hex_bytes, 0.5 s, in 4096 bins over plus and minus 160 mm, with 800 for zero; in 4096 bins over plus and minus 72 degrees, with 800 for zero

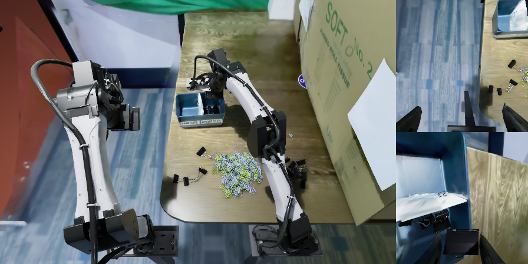R 31 727 711, -28 84 47, 3 -48 88, 42. L -237 545 416, -3 88 48, 100 2 3, 92. Camera 866, -2 82 57, 100 2 0

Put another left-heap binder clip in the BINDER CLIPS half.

7FA7E780E8017FE7F7D40800800800800800800000
